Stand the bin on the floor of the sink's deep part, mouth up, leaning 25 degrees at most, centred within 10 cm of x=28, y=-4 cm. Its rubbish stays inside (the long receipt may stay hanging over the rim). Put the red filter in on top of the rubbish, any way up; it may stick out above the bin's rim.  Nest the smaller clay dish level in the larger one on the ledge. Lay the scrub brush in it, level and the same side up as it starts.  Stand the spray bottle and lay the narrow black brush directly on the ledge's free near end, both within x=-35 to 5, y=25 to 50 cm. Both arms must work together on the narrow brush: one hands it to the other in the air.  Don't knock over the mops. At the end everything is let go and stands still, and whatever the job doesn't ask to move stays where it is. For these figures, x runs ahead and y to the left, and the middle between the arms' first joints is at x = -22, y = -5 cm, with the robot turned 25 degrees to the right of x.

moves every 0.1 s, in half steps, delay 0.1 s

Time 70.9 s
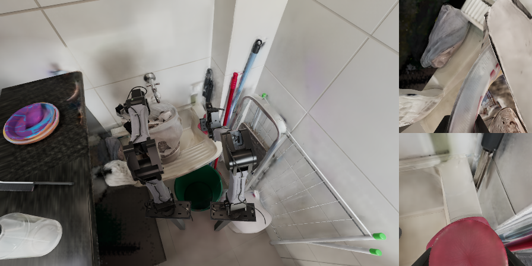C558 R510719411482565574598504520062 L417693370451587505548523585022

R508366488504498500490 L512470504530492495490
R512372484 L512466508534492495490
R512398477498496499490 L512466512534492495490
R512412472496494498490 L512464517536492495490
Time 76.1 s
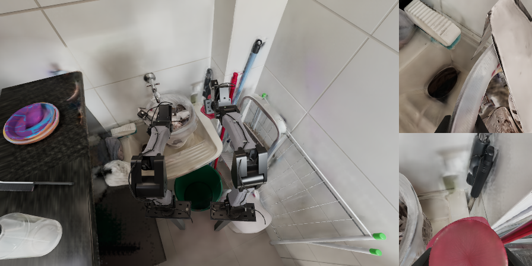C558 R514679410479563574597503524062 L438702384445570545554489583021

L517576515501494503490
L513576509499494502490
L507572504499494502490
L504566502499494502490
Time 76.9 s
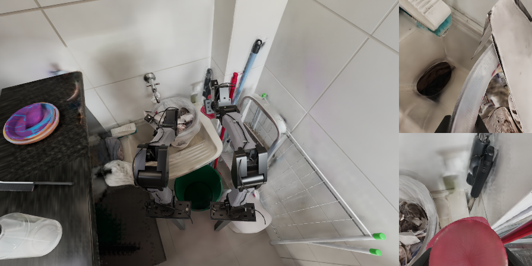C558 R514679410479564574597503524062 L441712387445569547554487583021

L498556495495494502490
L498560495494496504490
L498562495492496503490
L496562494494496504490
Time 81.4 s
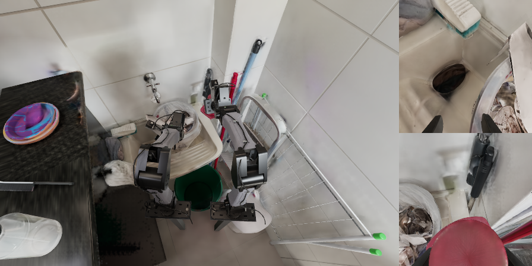C558 R514679410479563575597503524062 L438711378429563532532489594039

L402488487508446524534
L401486489509448527534
L401488493509450527517
L402490496506452528500
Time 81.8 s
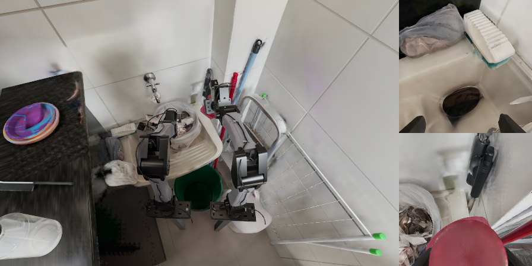C558 R514679410479563575597503524062 L424712377418556515511489599072

L424488496505462522500
L426488501502468519500
L423490506500472518500
L420492512496474516500
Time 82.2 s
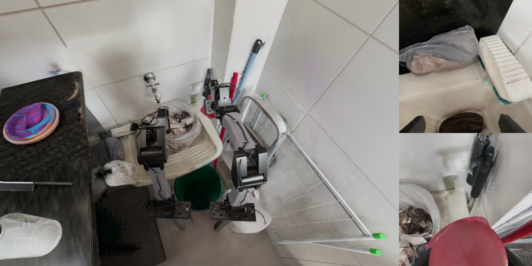C558 R514679410479563575597503524062 L411714378412548500493487599072

L421494523494482508500
L429492536492490498500
L441488538489496495500
L456492543487508487500
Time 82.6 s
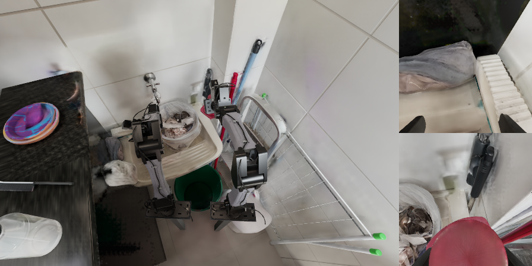C558 R514679410479563575597503524062 L399714383411545491483485597072

L473500540481518479500
L484504537480520477500
L490506538482522478500
L496508534484522479500
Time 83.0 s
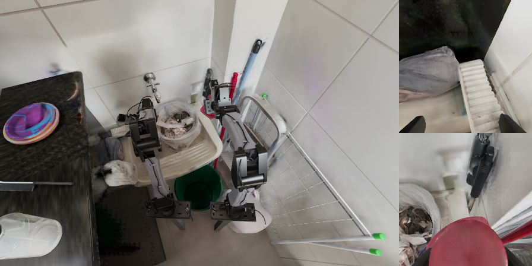C558 R514679410479563575597503524062 L394713389414550494488490599072

L501510530483522480500
L499508524486520484500
L500506522487518485500
L498504521489516486500
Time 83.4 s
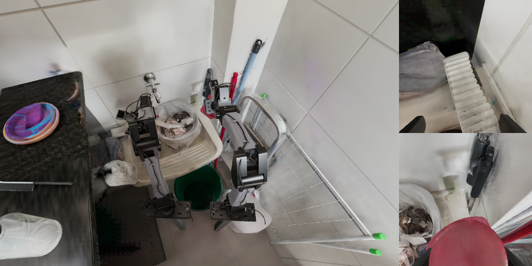C558 R514679410479563575597503524062 L395714393418557499497497600072

L500502522491516487500
L500502522491516487500
L499504515492514489500
L496502512495510493500
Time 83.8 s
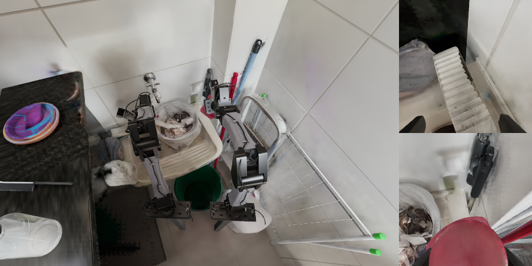C558 R514679410479563575597503524062 L396715396420561503504500600072

L496500507496506496500
L495498506
L495498506
L495498506
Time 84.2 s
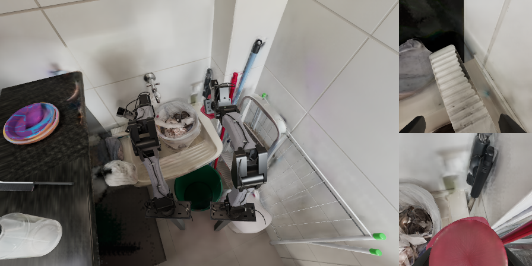C558 R514679410479563575597503524062 L396715396421562504506502600072

L496498504
hold
hold
hold
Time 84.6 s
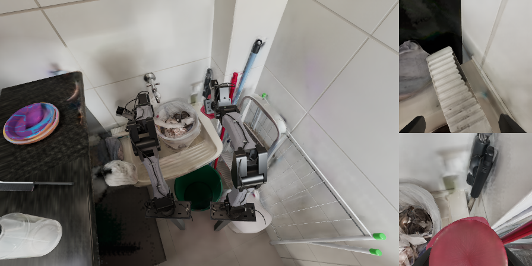C558 R514679410479563575597503524062 L396715397422562505507501600072

hold
hold
L493514501
L486530502500500504500
L479544503
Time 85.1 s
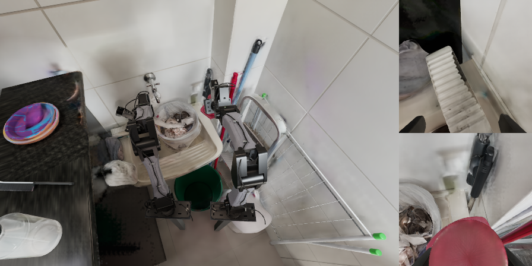C558 R514679410479563575597503524062 L395716397422563504507502600072

L475550505503500508500
L476548504504500506500
L479544501504500506500
L483532503504500506500
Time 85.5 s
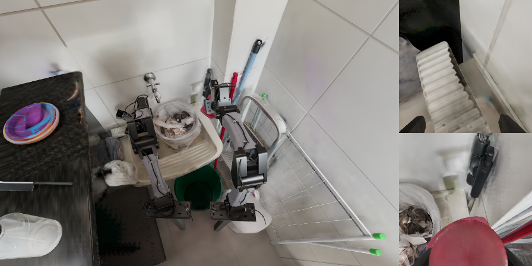C558 R514679410479563575597503524062 L392724398422562503507504600072

L487524503504500506500
L493518501
L496512498
L496508496
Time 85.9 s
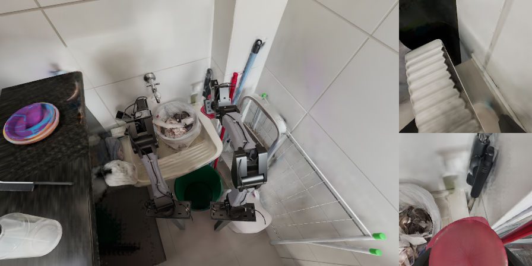C558 R514679410479563575597503524062 L390726399421561504508503600072

L496508494
L497508492501498503495
L499510493501498503495
L498506495501498503491
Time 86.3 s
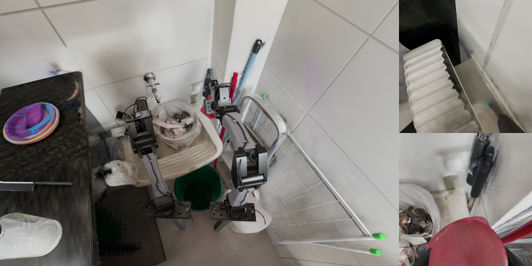C558 R514679410479563575597503524062 L390727399421561505508503600069

L497502496501498503491
L496500498501498503491
L499498497501498503491
L498498499501498503491
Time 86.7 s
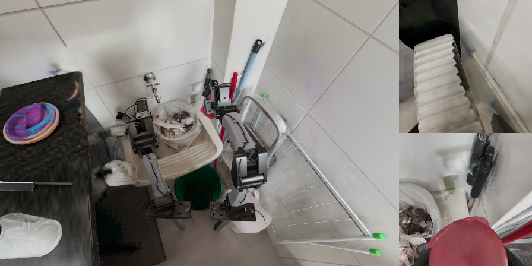C558 R514679410479563575597503524062 L390727398421561505508502600056

L501500498500498500491
L500500500500500500491
L502500501500500500491
L502500501500500500491
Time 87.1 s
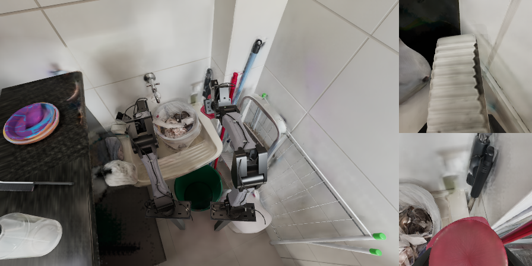C558 R514679410479563575597503524062 L390727398420560504507503600043

L500500500500500500491
L502500501500500500491
L502500501500500500491
L502500501500500500495
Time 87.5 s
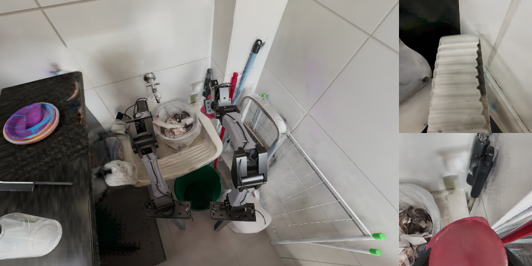C558 R514679410479563575597503524062 L390727398420560504507503600040

L502500501500500500495
L503488499500500500495
L504476497500500500506
L508458493
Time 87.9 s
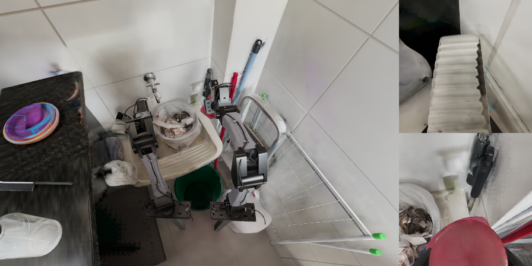C558 R514679410479563575597503524062 L390727398420560504507503600040

L512442488
L517422484
L520404478
L514406485
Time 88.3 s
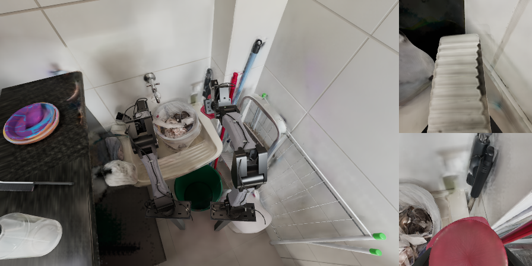C558 R514679410479563575597503524062 L390726396421561502506506600040

L511418492508500502500
L510438498508500502500
L509450500506500501500
L508450502508502502500
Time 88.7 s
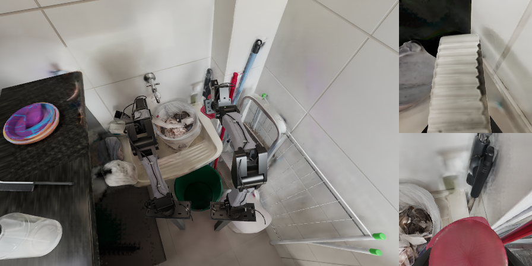C558 R514679410479563575597503524062 L391721394421561501506506600040

L507450504508502502500
L506452505508502502500
L506462505506502501500
L504482504
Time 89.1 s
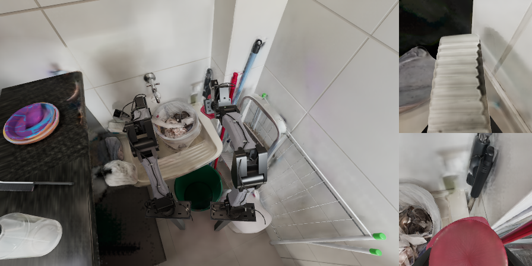C558 R514679410479563575597503524062 L391716394420560502506504600040

L502496505
L500502504
L499502506
L499500506
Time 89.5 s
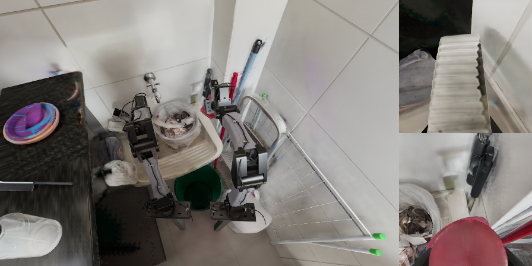C558 R514679410479563575597503524062 L392715394420560503506503600040

L499500506
L500504504
L499506502
L500506500
